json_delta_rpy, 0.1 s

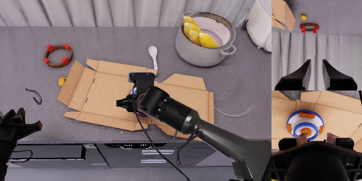R 295 -25 129, 45 12 -88, -5 99 11, 47. L 231 339 203, 91 16 -39, -17 98 0, 20. Camera -8 -2 711, 52 -2 -85, -3 -100 0

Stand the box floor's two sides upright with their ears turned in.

{"right": {"position": {"x": -9.3, "y": 8.5, "z": -4.8}, "rotation": {"roll": -5.3, "pitch": -2.6, "yaw": 6.8}, "grip": 0.54}, "left": {"grip": 0.22}}
